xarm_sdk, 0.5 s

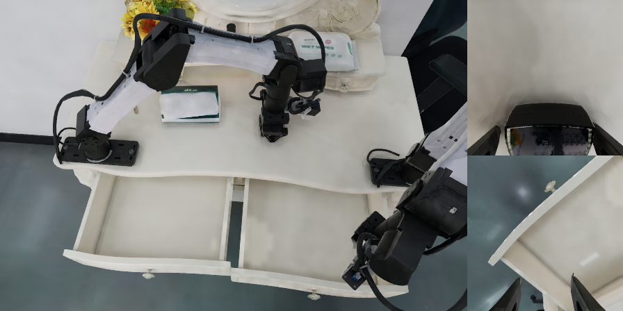R -221 -253 222, -9 8 -99, 68 73 0, 48. L 121 -46 166, 0 2 -100, -99 -11 0, 91. Camera -384 0 908, 47 6 -88, 9 -100 -1
right.set_servo_cartesian([-221.4, -252.8, 221.5, 179.9, -6.9, 136.8])
right.set_gripper_position(446)
left.set_servo_cartesian([120.7, -45.8, 166.0, -179.9, 1.4, -83.5])
left.set_gripper_position(843)

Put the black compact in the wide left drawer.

right.set_gripper_position(441)
left.set_servo_cartesian([116.9, -42.6, 167.0, -179.8, 1.1, -83.6])
left.set_gripper_position(731)
